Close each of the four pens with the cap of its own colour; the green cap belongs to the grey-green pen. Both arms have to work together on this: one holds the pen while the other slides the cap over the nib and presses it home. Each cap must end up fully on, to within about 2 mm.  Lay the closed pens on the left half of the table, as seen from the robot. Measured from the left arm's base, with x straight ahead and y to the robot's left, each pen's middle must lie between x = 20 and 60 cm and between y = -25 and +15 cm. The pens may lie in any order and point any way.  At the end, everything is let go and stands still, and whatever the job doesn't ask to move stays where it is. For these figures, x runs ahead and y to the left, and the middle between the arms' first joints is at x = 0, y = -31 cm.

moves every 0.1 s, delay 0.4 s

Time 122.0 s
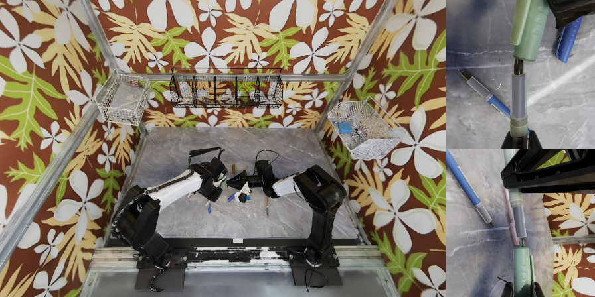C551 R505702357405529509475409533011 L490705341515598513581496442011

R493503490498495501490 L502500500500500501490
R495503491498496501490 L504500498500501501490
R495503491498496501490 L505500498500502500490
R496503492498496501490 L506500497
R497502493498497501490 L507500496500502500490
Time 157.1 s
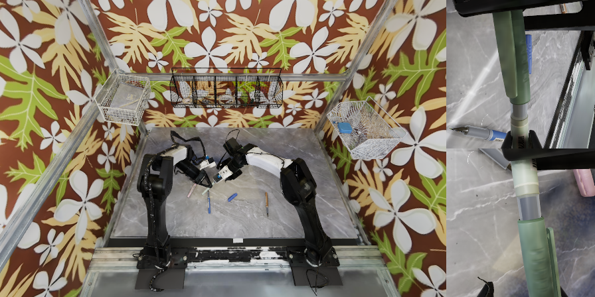C551 R500712371457590502438469572040 L487707355571562466542424450011

R494484500503501502500 L501498501
R494484500503501502500 L502498501
R494484500503501502500 L502498501
R495485500503500502500 L501498501
R495487500503500501500 L501499501
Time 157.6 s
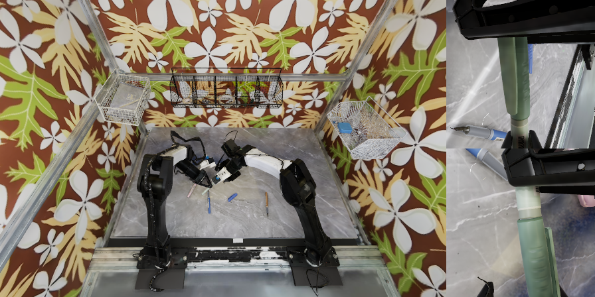C551 R498712369457590502437469571040 L487707355571562466542424450011

R497492501
R501497504
R503500506
R503500505
R502500504
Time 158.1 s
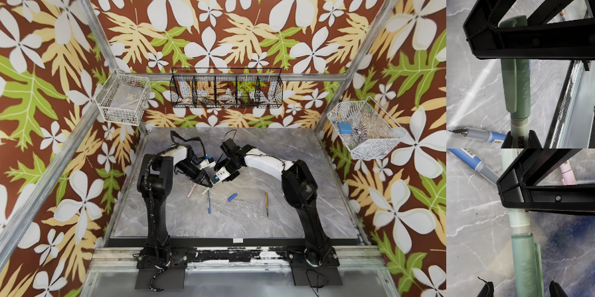C551 R496708368455589503437466570040 L487707355572561467541424450011

R501501503
R501501502
R501501501
R502503500
R502503500
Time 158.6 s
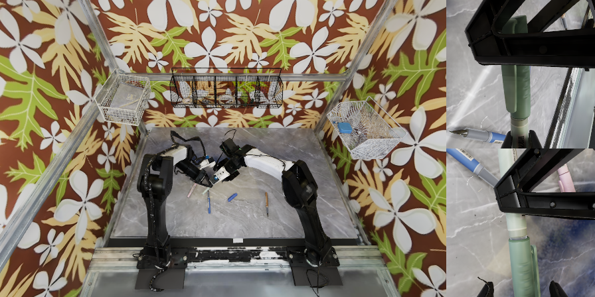C551 R496707368455589504438466570040 L487707355572561467541424450011

R501502500
R501502500
R501503499
R501502499
R500502499
R498501497501498499490
R496500495501496498490
R494499493502495497494
R492498493503494497500
R493501493503494497500
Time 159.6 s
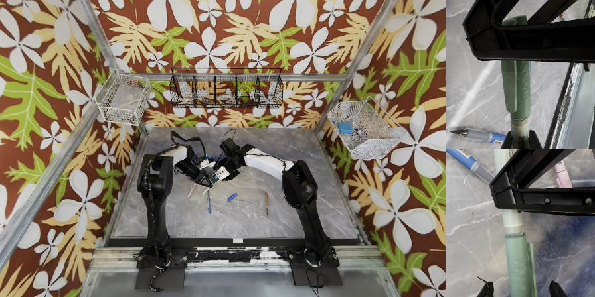C551 R496707369456589505438465570036 L487707355572561467541424450011

R492503491502493497500
R493503491502493496500
R493503493502494497500
R495506494501495497500
R497509494500496498500
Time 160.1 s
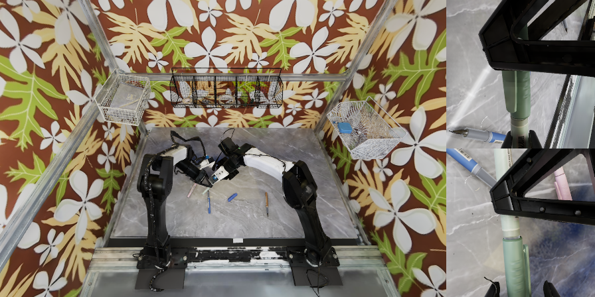C551 R495705368457590506435465567031 L487707355572561467542424450011

R498509496500497498500
R498508497500497498500
R498509496500497498470
R498508496500498498470
R496506498500499500484
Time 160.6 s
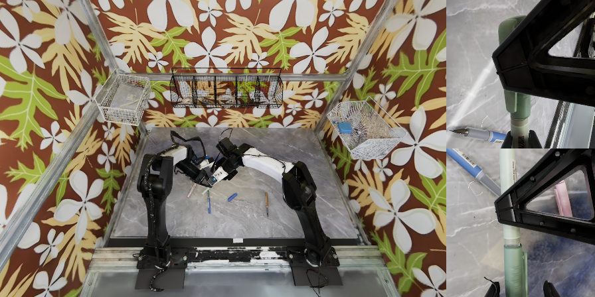C551 R494704367458591506433464565031 L487707355572561467542424450011

R497505499500499500485
R498505499499499500485 L501498501
R498504499 L502498501
R499504499 L502497501
R499503499 L503497501
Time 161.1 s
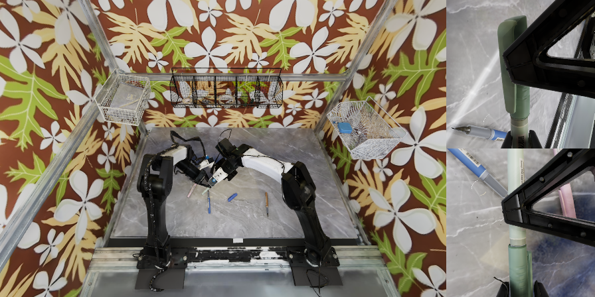C551 R494705366459591506431465563016 L486707355571562467543425450011

R499503499 L503497501
R500503499 L503497501
R500502499 L503497501
R500502499 L503497501
R500502499 L503497501
R500502499 L503497501
R500502499 L503497500
R500502499 L503497500
R500502499 L503497500
R500502499 L503497500
R500502499 L503497500
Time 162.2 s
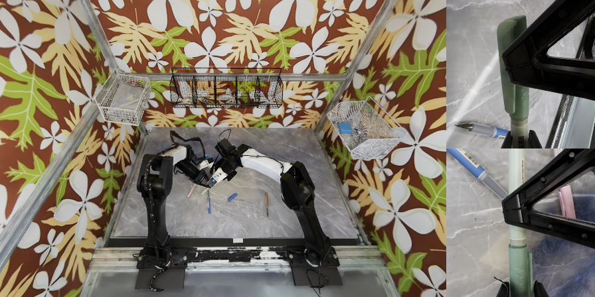C551 R493705366459591505430465563016 L486708355570563467544425450011

R500502499 L503497501
R495499492501499499490 L506496505502500496490
R489496484501498498490 L509494509505500494490
R484497478500496499490 L511492514507499492490
R479497471497494501490 L514491518509499491490
R476498467495493503490 L516489522511498489490
R473498462493491505490 L518488525512498488490
R475499464493492505490 L517489523512498488490
R475499465493492505490 L517488523511498489490
R475499465493492505490 L517488523511498489490
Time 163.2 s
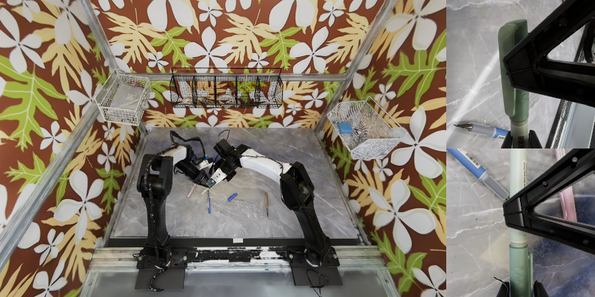C551 R492705365461592507429465562016 L486707355571563467543425450011

R475499465493492505490 L517488523511498489490
R481499472495494503490 L514491518509499491490
R485499478497496502490 L512492514507499493490
R488499483498497501490 L510493511505499494490
R490499485498498501490 L509494510505499494490
R492499488499498500490 L508495508504499495490
R494499490500499500490 L507496507503500496490
R496499493501500499490 L506497505502500497490
R497499495 L505497503
R499498498502501498490 L504498502501500498490
R500499500503501498490 L503499500500500499490
R501498500503502498490 L502499500
R501498500503502498490 L502499500
R501499500503502498490 L502499500
R501498500503502498490 L502499500
R501499500503502498490 L502499500
R501498500503501498490 L502499500
R501498500503501498490 L502499500
R501499500503501498490 L502499500
R501498500502501498490 L502499500
R501498500502501498490 L502499499
R501498500502501498490 L502499499
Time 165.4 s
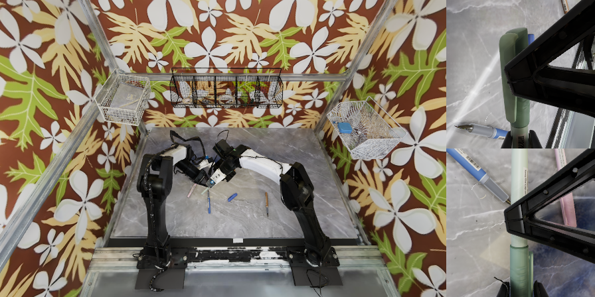C551 R492705365462592507429466562016 L486707355571563467543425450011

L502499499
L502499499
L502499499
R501499500502501499515 L502499500
R500498500502501499515 L502499499
R500498500502501499513
R502496502 L490510498500502507490
R505493505502503500500 L482515499500502511490
R504493505 L482516499501502512490
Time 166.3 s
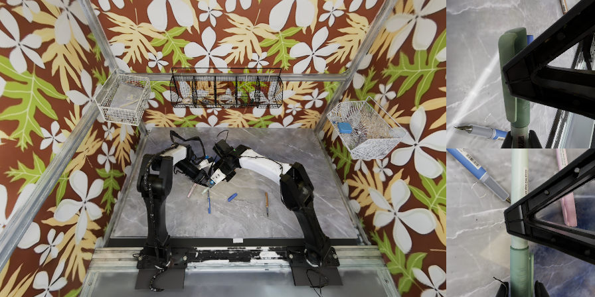C551 R492706365463592508429466561029 L489704355576557468538422451011

R507479502 L483516499501502512490
R511467500 L484516499501503512490
R514470497500503499507 L481515501503502514490
R516475495500506497507 L477513503504501516490
R519487490499511492500 L468510508507499521490
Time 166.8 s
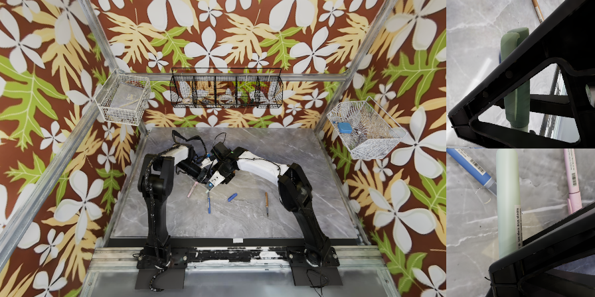C551 R492707364465593508428467561030 L490703355578554468535420451011

R523498485498515487500 L461507513511497525490
R532507479496518482500 L454507517513495529490
R543515473494521477500 L447510521514493531490
R554524466491523472500 L441513526515491532490
R567531461487525467500 L435515531517489533490
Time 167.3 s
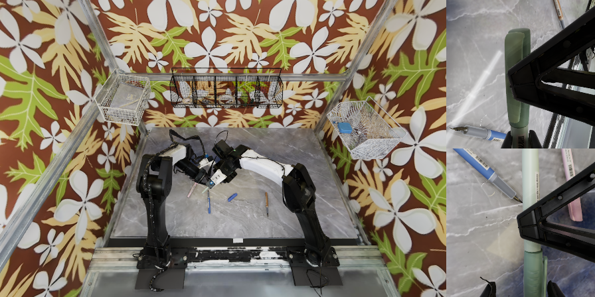C551 R494703364467594512433467566037 L485705356570565469544427448011

R571531463486520467500 L441515532515489529490
R575530465484515467500 L446514533514488525490
R579530466482512466500 L451514534513488522490
R580529465481509466500 L453513533512488520490
R564522469487512471500 L457508527513491520490
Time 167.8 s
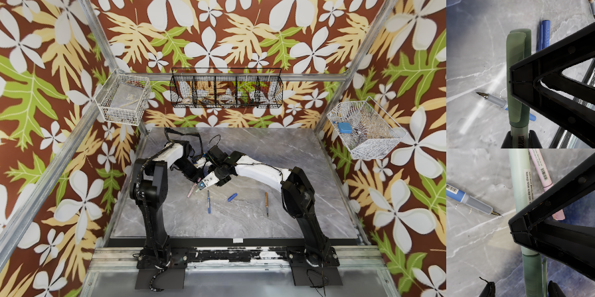C551 R488702362468591525447461575038 L479703355556579474556441441011

R541515477495514479500 L463507520513495523490
R530514479498514482500 L460508519515495525490
R523513482499513485500 L456511518515494526490
R513509487502527493500 L460522515513493525490
R509509492503539498500 L465528515512493523490
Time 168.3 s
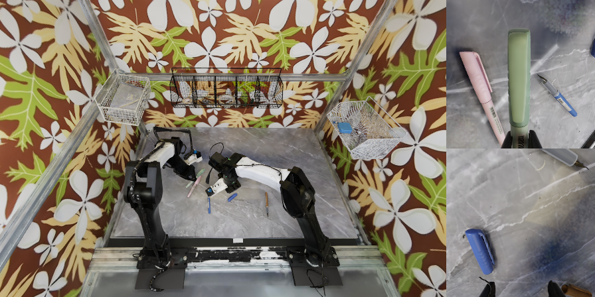C551 R509710354502599513452489587037 L464706365542591492573462443011

R507507495504544502500 L472529513511494520490
R504506496505544503500 L480525513509496514490
R503505496504541503500 L486519513508498510490
R502505496504536503500 L491515512506499507490
R502505496503530502500 L493516508504499506490
